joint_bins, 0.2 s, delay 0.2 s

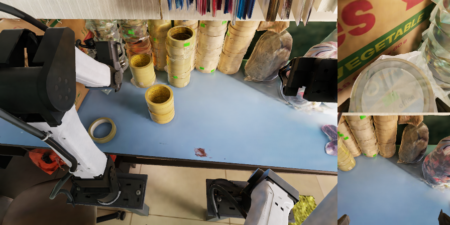R joints -42 40 65 -67 -34 -26, 191 -245 304, 83 0 -56, 0 -100 -1, 92. L joints 4 99 43 21 -33 -19, 417 325 91, 64 60 -47, 67 -74 -2, 85. Camera -82 -5 552, 56 8 -83, 8 -100 -4

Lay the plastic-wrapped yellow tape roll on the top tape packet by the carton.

128 128 128 128 128 128 255 128 128 129 128 128 128 209
